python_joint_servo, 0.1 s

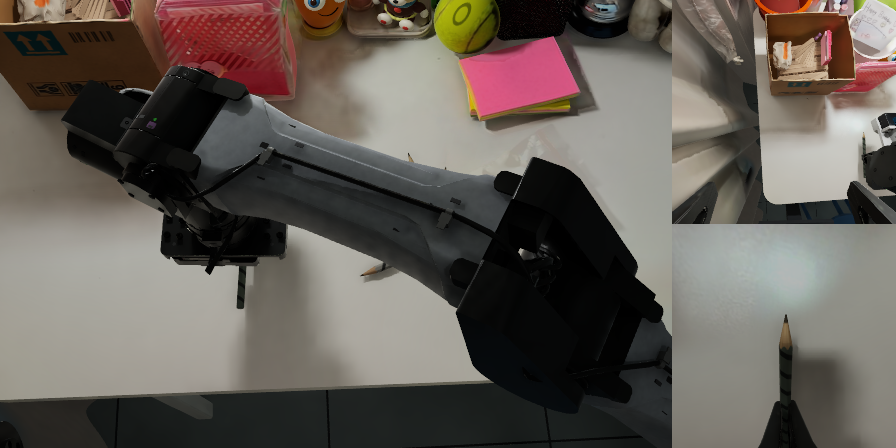R joints 63 144 132 -77 1 63, 225 129 43, 3 2 -100, 0 -100 -2, 6. L joints 13 76 98 -84 7 12, 273 352 308, 47 -2 -88, -2 -100 1, 95. Camera 0 -5 709, 35 6 -93, 2 -100 -6
right.servo_j([1.104, 2.516, 2.312, -1.337, 0.014, 1.100])
right.gripper.move(0.006)
left.servo_j([0.235, 1.333, 1.706, -1.471, 0.129, 0.209])
left.gripper.move(0.095)

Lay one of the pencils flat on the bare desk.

right.servo_j([1.112, 2.547, 2.284, -1.314, 0.012, 1.108])
right.gripper.move(0.000)
